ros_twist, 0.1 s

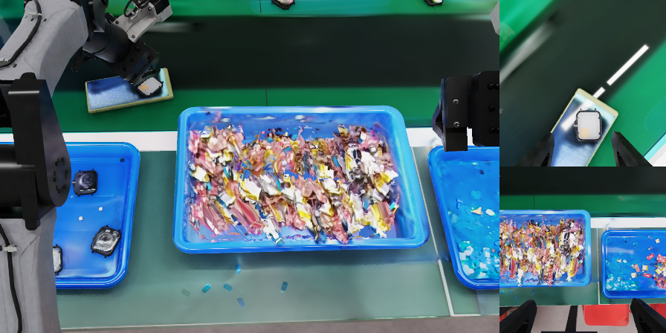R 277 -262 318, 48 -1 -88, 1 -100 2, 92. L 570 165 73, 41 -32 -86, -69 -72 -7, 57. Camera 0 1 715, 48 -3 -88, -1 -100 3

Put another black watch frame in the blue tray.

right_twist: {linear: {x: 0.000, y: 0.000, z: 0.000}, angular: {x: 0.00, y: 0.00, z: 0.00}}
right_gripper: {position: 0.092}
left_twist: {linear: {x: -0.003, y: 0.000, z: -0.012}, angular: {x: 0.05, y: 0.01, z: -0.01}}
left_gripper: {position: 0.057}
